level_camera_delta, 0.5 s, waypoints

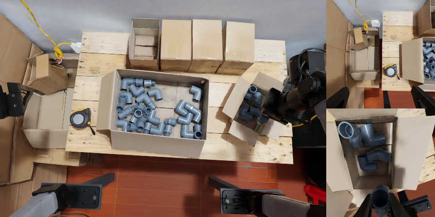R 326 633 121, -1 100 -2, 86 0 -51, 26. L -349 451 136, 1 86 50, 100 0 -3, 92. Camera 753, 0 98 21, 100 0 0

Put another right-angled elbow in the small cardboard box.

R500541499500501500493 L500500500
